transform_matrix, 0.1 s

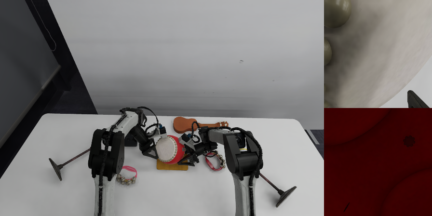R 337 -32 44, -25 90 -35, 92 10 -38, 70. L 342 87 83, -33 -58 -75, -84 -18 51, 71. Camera -50 38 840, 67 2 -74, 3 -100 0
right matrix: 0.309 0.918 -0.249 0.337 0.421 0.103 0.901 -0.032 0.853 -0.383 -0.355 0.044; gripper: 0.070
left matrix: 0.430 -0.842 -0.326 0.342 -0.793 -0.180 -0.582 0.087 0.431 0.508 -0.745 0.083; gripper: 0.071

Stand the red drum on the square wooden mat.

right matrix: 0.318 0.918 -0.238 0.338 0.407 0.094 0.909 -0.032 0.856 -0.386 -0.343 0.046
left matrix: 0.430 -0.841 -0.327 0.341 -0.793 -0.180 -0.581 0.087 0.430 0.509 -0.745 0.083; gripper: 0.070
